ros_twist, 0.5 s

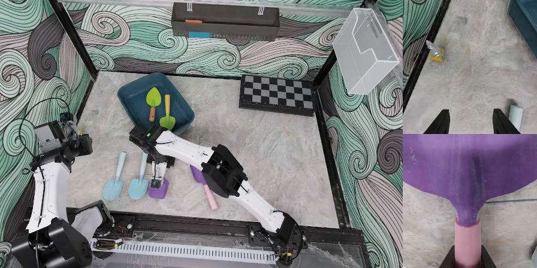R 240 123 36, 9 -1 -100, 8 100 -1, 23. L 258 411 154, 64 16 -75, 24 -97 0, 45. Camera -110 -36 893, 50 2 -87, 6 -100 1

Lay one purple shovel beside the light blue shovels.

right_twist: {linear: {x: 0.000, y: -0.001, z: -0.010}, angular: {x: 0.00, y: 0.01, z: 0.00}}
right_gripper: {position: 0.000}
left_twist: {linear: {x: 0.000, y: 0.000, z: 0.000}, angular: {x: 0.00, y: 0.00, z: 0.00}}
left_gripper: {position: 0.046}
